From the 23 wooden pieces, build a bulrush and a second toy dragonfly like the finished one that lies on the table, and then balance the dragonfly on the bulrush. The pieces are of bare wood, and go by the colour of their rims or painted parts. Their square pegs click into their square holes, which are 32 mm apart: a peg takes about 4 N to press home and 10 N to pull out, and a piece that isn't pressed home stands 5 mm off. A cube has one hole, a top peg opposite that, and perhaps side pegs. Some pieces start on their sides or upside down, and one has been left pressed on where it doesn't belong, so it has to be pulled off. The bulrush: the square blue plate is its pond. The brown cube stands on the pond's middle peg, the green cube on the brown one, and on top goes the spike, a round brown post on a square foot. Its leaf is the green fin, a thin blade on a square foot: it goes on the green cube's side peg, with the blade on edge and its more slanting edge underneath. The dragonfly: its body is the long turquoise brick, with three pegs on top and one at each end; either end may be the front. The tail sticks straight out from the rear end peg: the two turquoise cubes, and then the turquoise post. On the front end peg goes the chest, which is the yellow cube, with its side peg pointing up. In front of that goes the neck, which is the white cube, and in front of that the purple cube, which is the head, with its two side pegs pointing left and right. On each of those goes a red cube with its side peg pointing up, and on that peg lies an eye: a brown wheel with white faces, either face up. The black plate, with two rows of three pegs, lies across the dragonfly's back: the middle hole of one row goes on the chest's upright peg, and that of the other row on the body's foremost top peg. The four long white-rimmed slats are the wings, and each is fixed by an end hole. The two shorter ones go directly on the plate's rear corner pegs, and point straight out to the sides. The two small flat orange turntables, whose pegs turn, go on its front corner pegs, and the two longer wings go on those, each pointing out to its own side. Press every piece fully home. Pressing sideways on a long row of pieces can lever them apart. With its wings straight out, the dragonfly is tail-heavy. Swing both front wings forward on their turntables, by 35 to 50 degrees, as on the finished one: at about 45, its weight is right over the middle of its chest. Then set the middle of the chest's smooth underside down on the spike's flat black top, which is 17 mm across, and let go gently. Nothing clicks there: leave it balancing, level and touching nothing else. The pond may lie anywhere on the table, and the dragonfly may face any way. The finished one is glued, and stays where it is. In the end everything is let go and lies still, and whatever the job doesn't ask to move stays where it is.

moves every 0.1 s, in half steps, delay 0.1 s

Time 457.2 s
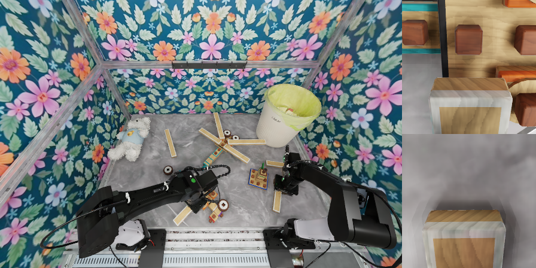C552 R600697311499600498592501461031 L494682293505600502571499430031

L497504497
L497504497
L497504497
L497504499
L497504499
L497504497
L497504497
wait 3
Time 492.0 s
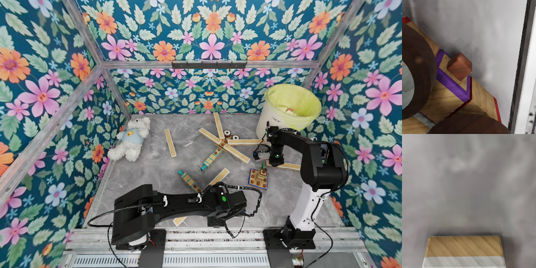C552 R606696349527596495517501599031 L516687281504600502501502400051

L493524498497500510490
L493518498498500507490
L495516498498500507490
L496514499
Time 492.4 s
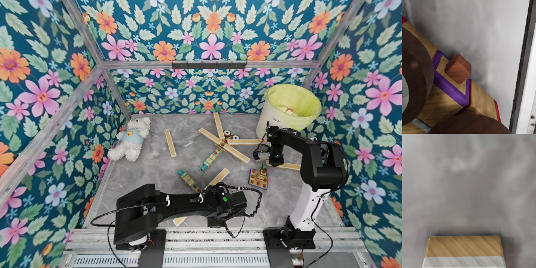C552 R606696349527596495517501599031 L516688281503600501501501400051

L496514499
L496512499
L496508499
L497504499
L497504499
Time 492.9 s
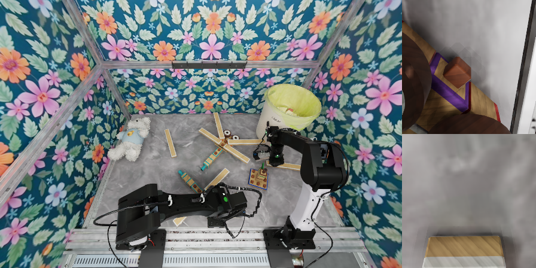C552 R606696349527596495517501599031 L516689281502600501501501400051

L496504499
L496504499
L497502499
L496502499
L496502499
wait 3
L493512498
L490524497500500506490
L486528496498500507490
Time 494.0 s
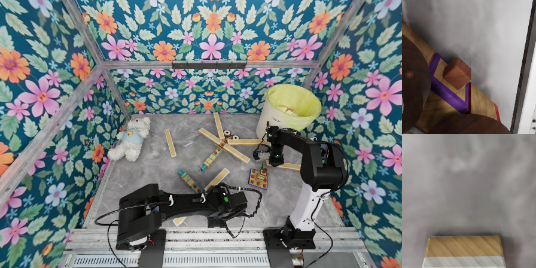C552 R606696349527596495517501599031 L516689281501600501501501400051

L483528495497500510490
L483524495498500507490
L483524495498500507490
L493514498499500503490
L503504501501500497490
L503504501
L501504502
L501504502
L500504500
L502504499
L501504502
L500504500
L500504500
L500504500
L498504501
L498504501
L500504500
L498504501
L498504501500500500514
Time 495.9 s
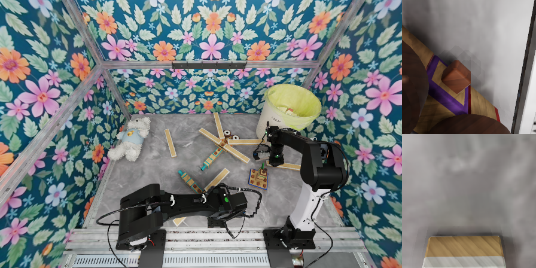C552 R606696349527596495517501599031 L516690281500600501501501400051

L500504500500500500505
L500504500
L504498499
L504498499
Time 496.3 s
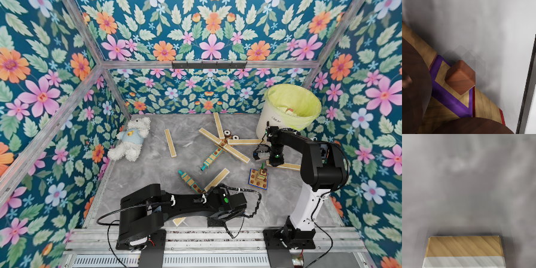C552 R606696349527596495517501599031 L516691281500600502501502400056

L503498497
L503498497
L504498499
L504498499
L503498497
L503498497
L503498497
L503498497
L503498497
L504498499
L504498499
L504498499
L503498497
L504498499
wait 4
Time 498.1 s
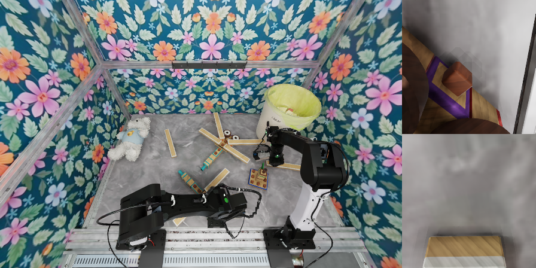C552 R606696349527596495517501599031 L516691281500600501501501400056

hold
hold
L498496501
L494492502
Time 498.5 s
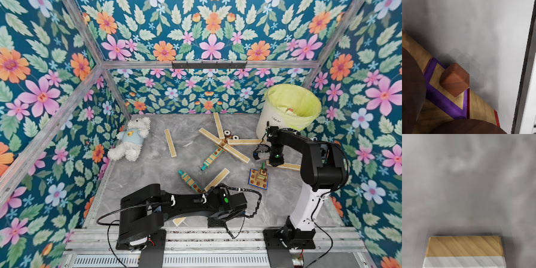C552 R606696349527596495517501599031 L516691281501600501501501400056

R501498496497500499490 L492484503501500504500
R499498492 L490478501
R498476484494498500490 L487466500
R498454475489498500490 L483458500502500506500
R484412467487492500490 L479434514503496503500
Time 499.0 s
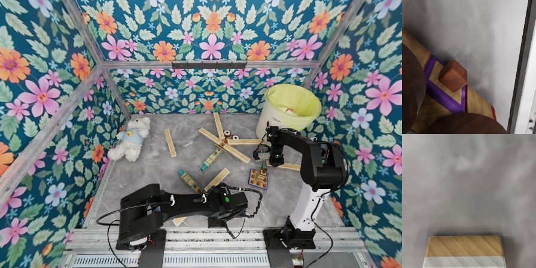C552 R606696348527596493517503599031 L516689280500600500501500400056

R471376466492486501490 L477414525506494500500
R451342462498478501490 L460406567509480495500
R431328454498470501490 L438410608512466492500
R409340451501464502490 L417428639512450492500
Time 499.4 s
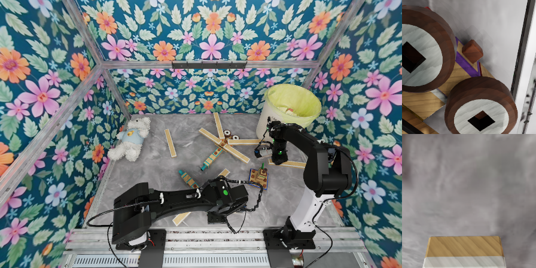C552 R602680345527596492512505599031 L515679285502600500508500400056

R401356448503462501490 L408442644514446493500
R384394435500460500490 L410458644516440492500
R371420427500460500490 L414468647519434489500
R361452417500460500490 L415474650521426488500
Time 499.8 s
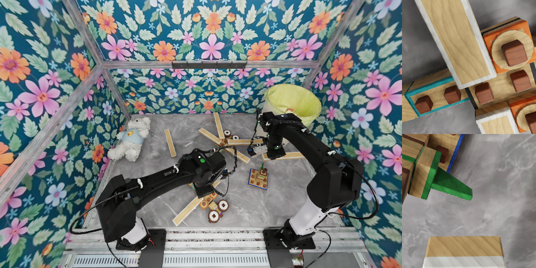C552 R584660340527596502489501599031 L501672309506600505540502409056

R361470413500460500490 L416476654525420487500
R363478417503462501490 L417478656528416488500
R365484416503464501490 L416484659526412491500
R362496419503466503490 L413492657523410494500
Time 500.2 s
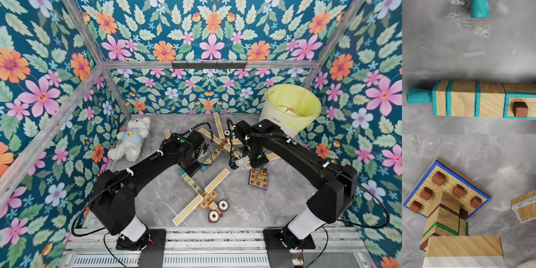C552 R559657328525596508462502593031 L486670331509598515575503434056

R359502424504468505490 L409494657523408494500
R356528434504470505490 L406494656524412496500
R356552440502472506490 L404492656525414498500
R377568450502478506490 L404496656525420500500
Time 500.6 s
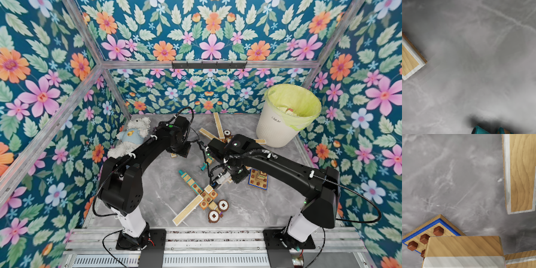C552 R536659315522597514442501582031 L473671355504597525597502474056

R393572461503484508490 L404500654523422500500
R430562476505492507490 L403510648522432501500
R461556484503496503490 L403518646518438504500
R488544489 L410526631517450505500
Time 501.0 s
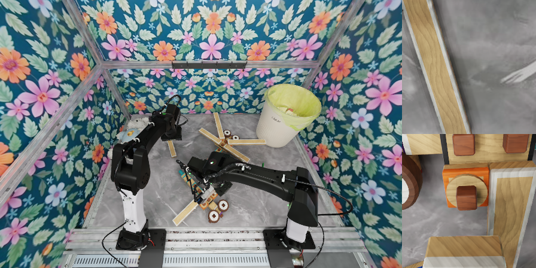C552 R521670308520597516434501575031 L460673379497594533599499511056

R497534492499500498490 L419528615515460505500
R496522495 L439532579509472507500
R494512496 L454530556507480508500
R496510495 L468526530503488509500
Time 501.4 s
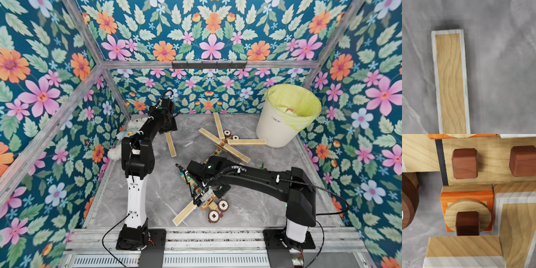C552 R521674307520597516434501575031 L450679397492592538596497528056

R498508494 L474520517503490509500
R500508494 L477508512504492511500
R500508494 L477498512506492511500
R500506494 L477496512506494511500
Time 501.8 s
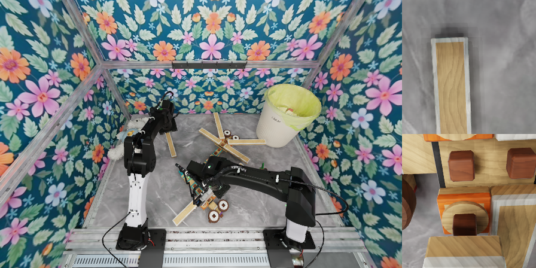C552 R521675307520597516434501575031 L450683399492593536595497530056

R498504494 L477498512506494511500
R499502496 L477498512506494511500
L476498510506494511500
L480498509505494509500
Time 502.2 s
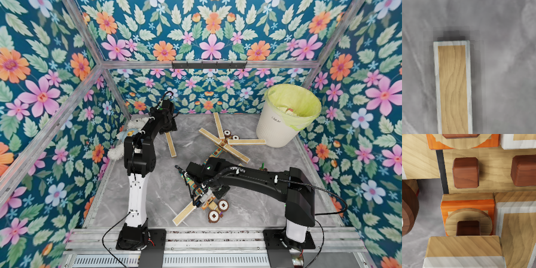C552 R520675307520597516434502575031 L449682399490592537595498531056

L485500505502496506500
L492502501
L496504499
hold
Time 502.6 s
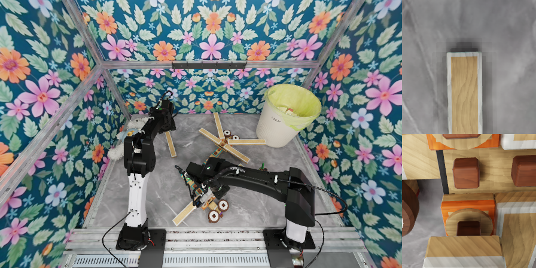C552 R520675307520597516434502575031 L447682400486591539594500533056

hold
hold
hold
R502504506504502505490 L495520515502498499484
R504508511507502508490 L487542530506496498484
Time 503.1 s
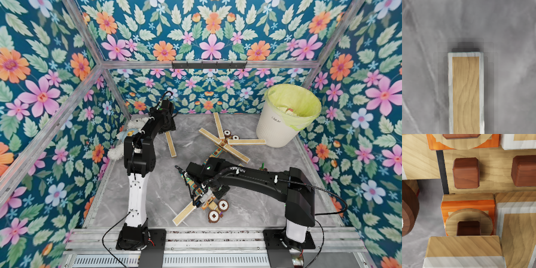C552 R520676307521597516434502575031 L446683400486591538594501533052

R504504511507502508490 L487562534504498499491
R496492514506502511490 L488572532501500497500
R495490510505502507490 L495556527
R495490510505502507490 L503536527505502496500
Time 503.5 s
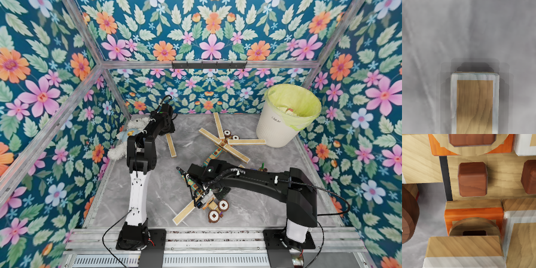C552 R521678307520596517434501575031 L444693404485592537594501535040

R495490510503502508490 L504518524505502496500
R495490510503502508490 L502516518
R495492510505502507490 L500512513502502499500
R494492508505500507490 L498508507
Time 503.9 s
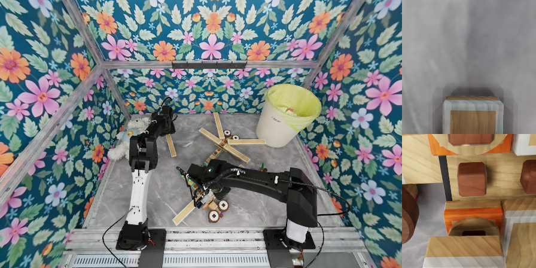C552 R521678307520597517434500575031 L443698406485591538593500536040

R496492508 L502502506
R501492504 L502500506
R504492501 L502500506
R506494498 L503500503
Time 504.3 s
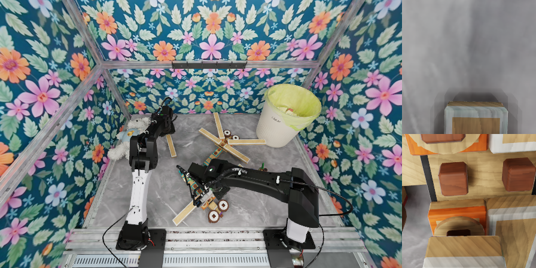C552 R520677308517597518434497575031 L443699407485591538593500536040

R506496498 L503500503
R506498498 L503502503
R506500498 L503502503
R506500498 L503500503
R506500498 L504500501
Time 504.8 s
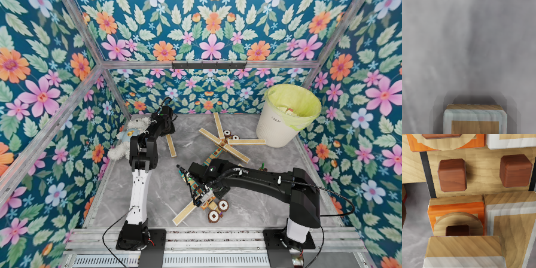C552 R520677308516597519434496575031 L443699407485591539593500536040

hold
hold
hold
hold
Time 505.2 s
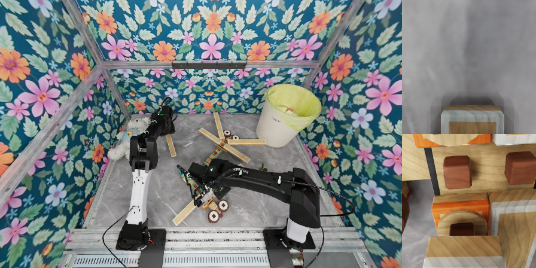C552 R521677308517597519434497575031 L443699408486591539594500535040

hold
R498500501499492498490 L501502497500500500460
R497498503499484498490 L499500498500500500460
R497498503499484498490 L499500498500500500470
R494498502501486497490 L499502498500500500469
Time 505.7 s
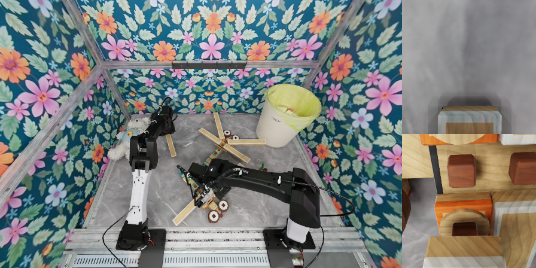C552 R521677308517597519432498573031 L443698408486591539594500535031

R494498502502490499490 L499502498498500501469
R496498501500494500490
R496498501
R496498501
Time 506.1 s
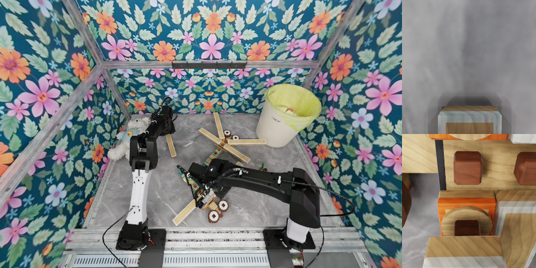C552 R521676308518596520429499570031 L443698408486591539594499535031

R496498501
R496498501
R496498501
R496498501
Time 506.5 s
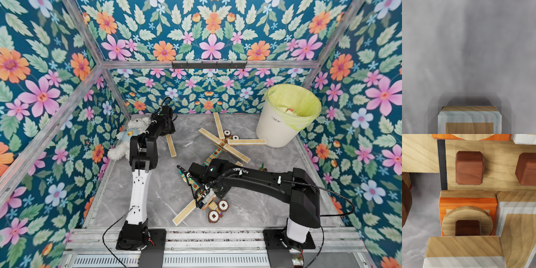C552 R521676308518596520428499569031 L443699408486591539594499535031

R496498501
R496498501
R496498499
R496498499
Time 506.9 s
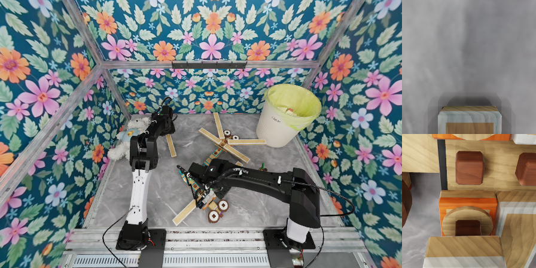C552 R521676308518596520428499569031 L443699408486591539594500535031

R496498501
R496498501
R496500501
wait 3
R499510498499500498490
R501520497498500494490
R502524499497500492490
R502526499497500492490
R502526499497500492490
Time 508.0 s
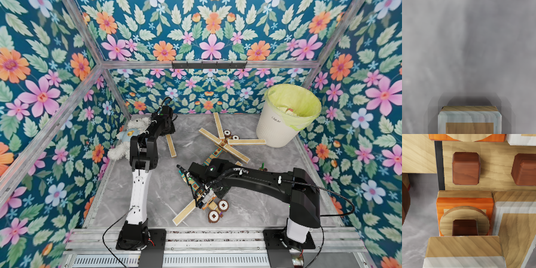C552 R521676308517597520428499569031 L443699408486591539594500535031

R502524499497500492490
R502522499498500494490
R502520499498500494490
R502518499
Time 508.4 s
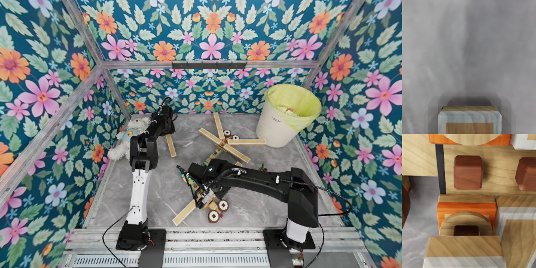C552 R521678308518596519428500569031 L443699408486591539594500535031

R502512499
R504506499
R504504499
R504504499
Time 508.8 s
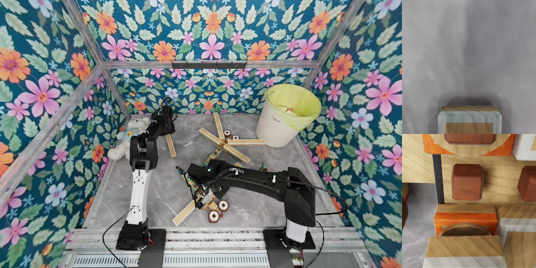C552 R520679308519596518428501569031 L443699408486591539594500535031

R504504499
R504504499
R504504499
R504504499
R504504499
R504502499
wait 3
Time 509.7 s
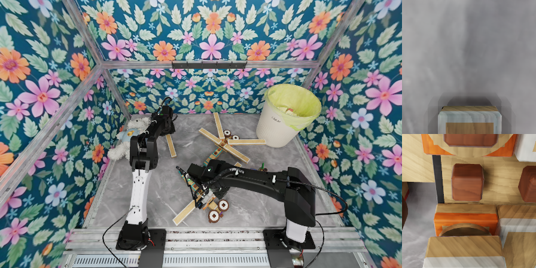C552 R521679308520596519428501569031 L443699408486591539594500535031

hold
R502514495
R502528493495500498490
R504530492494500496490
R507528491494500494490
R507528491494500494490
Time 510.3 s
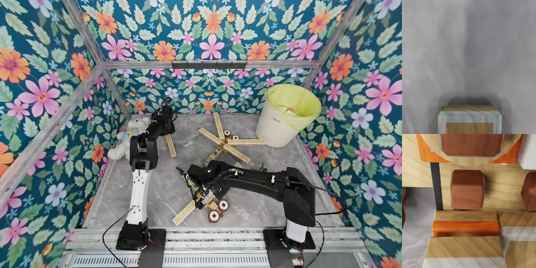C552 R521680308519596519428501569031 L443699408486591539594500535031

R507526491494500494490
R502514495497500499490
R497502499501500502490
hold
hold
R497504499
R497504499
hold
hold
R497504499
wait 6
R497504499499500503514
R497504499499500503506
R497504499499500503505
R492494503
R492492503
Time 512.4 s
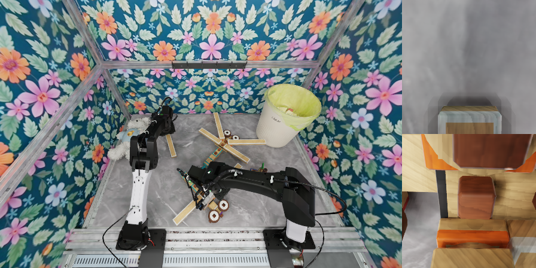C552 R521682308520596519428501569037 L443699408486591539594500535031

R494492502
R494492502
R496492501
R496492501
R496486501
R495482504
R497484503
R503488501
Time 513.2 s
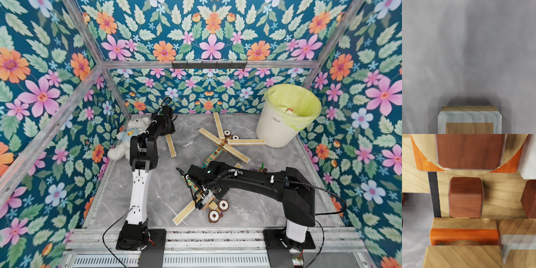C552 R520681308519596520428500569037 L443699408486591539594500535031

R506492500
R506492500
R506492500
R504492499
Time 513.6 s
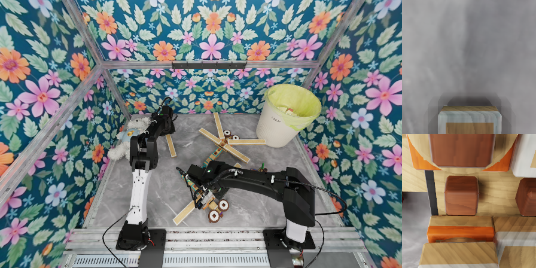C552 R520681308519596519428500569037 L443699408486591539594500535031

R504492499
R502492499
R500494500
R500494500
